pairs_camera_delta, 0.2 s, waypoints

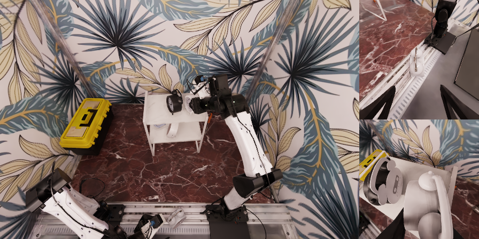R 71 -73 699, -44 -10 89, 87 -28 40, 42. L -78 446 619, 66 10 75, 59 54 -59, 84. Camera 889, 1 -62 -78

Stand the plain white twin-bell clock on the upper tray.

R: position x=+1 y=+1 z=+1 grip=+27 | L: position x=+0 y=+0 z=+0 rotation rx=+0.0 ry=+0.0 rz=+0.0 grip=+1
